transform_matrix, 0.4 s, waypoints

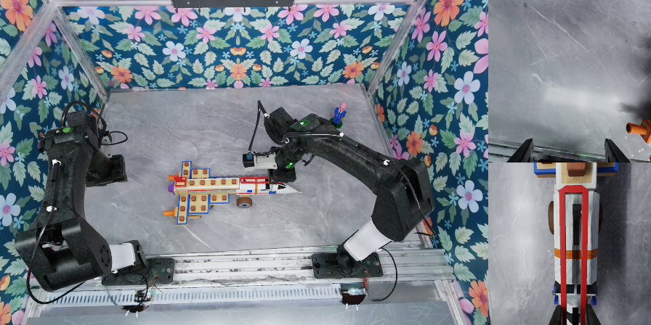R 232 -90 147, -3 29 -96, 100 -1 -3, 18. L 224 365 173, 14 3 -99, 17 -99 -1, 54. Camera -148 10 877, 51 -2 -86, -3 -100 1
right matrix: 0.015 0.999 -0.031 0.232 0.958 -0.006 0.287 -0.090 0.286 -0.034 -0.958 0.147; gripper: 0.018
left matrix: 0.976 0.169 0.135 0.224 0.167 -0.985 0.032 0.365 0.138 -0.008 -0.990 0.173; gripper: 0.054

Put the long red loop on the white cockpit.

right matrix: 0.013 1.000 -0.024 0.233 0.960 -0.006 0.281 -0.090 0.280 -0.027 -0.960 0.137; gripper: 0.000
left matrix: 0.976 0.170 0.137 0.225 0.167 -0.985 0.031 0.365 0.140 -0.008 -0.990 0.173; gripper: 0.053
